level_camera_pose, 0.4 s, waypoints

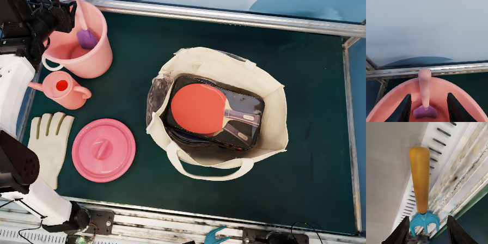R 26 740 -202, 13 99 6, -29 -2 96, 51. L -331 564 490, 18 42 89, 98 0 -20, 49. Camera 803, 1 97 25, 100 -1 0
R506685200513599506471498596051 L417641372518542589598500480049

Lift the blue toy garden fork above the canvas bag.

R509685199518598506470500595050 L417641372518542589598500480050
